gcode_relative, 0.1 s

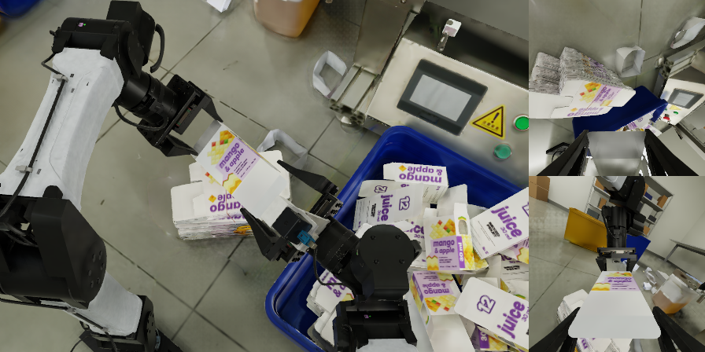R 265 149 266, 9 100 0, 90 -8 44, 81. L 304 307 213, 37 -39 -84, 90 -8 44, 63. Camera 59 -5 802, 37 28 -89, 61 -79 0

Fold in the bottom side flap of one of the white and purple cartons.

T1 G91 G1 X-0.8 Y-0.2 Z-0.3 A0.0 B0.0 C0.0 S81.3
T2 G91 G1 X0.0 Y0.0 Z0.0 A0.0 B0.0 C0.0 S59.7
